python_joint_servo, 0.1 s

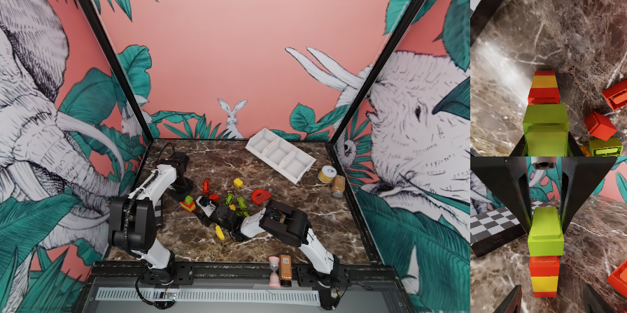R joints 65 131 64 56 6 0, 257 215 72, 50 84 -22, 86 -51 1, 56. L joints -6 92 68 -64 1 -66, 284 273 107, 2 -1 -100, 87 -49 3, 31. Camera -113 53 894, 63 0 -77, 1 -100 1
right.servo_j([1.140, 2.293, 1.110, 0.970, 0.108, 0.006])
right.gripper.move(0.056)
left.servo_j([-0.103, 1.612, 1.190, -1.120, 0.011, -1.154])
left.gripper.move(0.031)

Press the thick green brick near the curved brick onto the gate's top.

right.servo_j([1.147, 2.314, 1.135, 0.986, 0.099, 0.004])
right.gripper.move(0.055)
left.servo_j([-0.114, 1.603, 1.180, -1.115, 0.000, -1.167])
left.gripper.move(0.000)
